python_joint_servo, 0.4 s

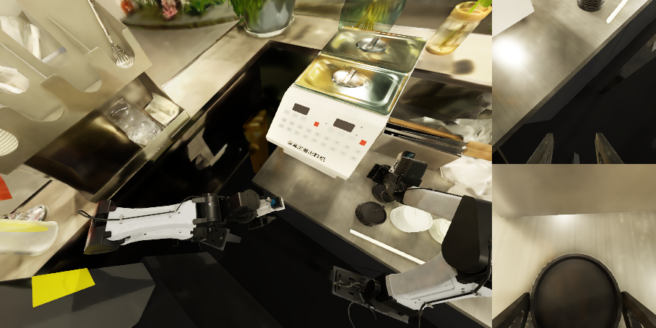R joints -5 112 52 13 9 7, 452 -378 17, 65 -21 -73, -29 -96 2, 89. L joints -61 58 32 -21 3 3, 141 49 128, 30 -62 -73, -90 -44 0, 42. Camera 34 15 729, 40 27 -88, 30 -94 -15
right.servo_j([-0.093, 1.957, 0.902, 0.230, 0.151, 0.119])
right.gripper.move(0.089)
left.servo_j([-1.056, 1.017, 0.565, -0.358, 0.044, 0.044])
left.gripper.move(0.042)

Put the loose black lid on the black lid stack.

right.servo_j([-0.126, 1.617, 0.719, 0.140, 0.072, 0.064])
right.gripper.move(0.079)
